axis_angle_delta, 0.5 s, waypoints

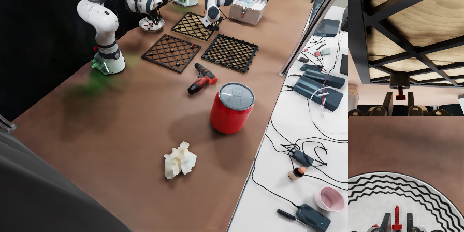R -60 45 24, -10 38 -92, 97 25 0, 21. L 341 300 52, -25 80 -54, -95 -30 1, 19. Camera 852 -1149 859, -30 48 -83, 85 52 0

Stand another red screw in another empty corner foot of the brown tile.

right position: 0.0 -0.1 1.1; rotation: 0.80 0.57 0.20 0.1; gripper: 0.0
left position: -1.1 -1.0 4.1; rotation: -0.95 -0.26 -0.16 5.6; gripper: 2.2
